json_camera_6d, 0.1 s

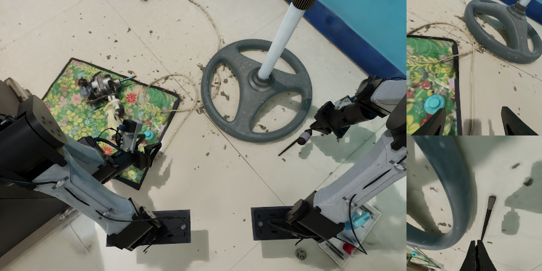R 365 -30 803, -31 20 93, 66 75 7, 5. L -166 19 768, 57 -44 69, 82 38 -43, 68. Camera 846, 1 -27 -96
{"right": {"position": [0.365, -0.030, 0.803], "rotation": [0.681, -0.636, 0.363, 0.663, 0.746, 0.065], "gripper": 0.005}, "left": {"position": [-0.166, 0.019, 0.768], "rotation": [0.070, -0.810, -0.582, 0.816, 0.382, -0.434], "gripper": 0.068}}

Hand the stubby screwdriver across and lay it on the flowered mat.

{"right": {"position": [0.327, -0.041, 0.785], "rotation": [0.626, -0.692, 0.360, 0.680, 0.710, 0.184], "gripper": 0.000}, "left": {"position": [-0.169, 0.011, 0.744], "rotation": [0.111, -0.790, -0.603, 0.812, 0.422, -0.403], "gripper": 0.069}}
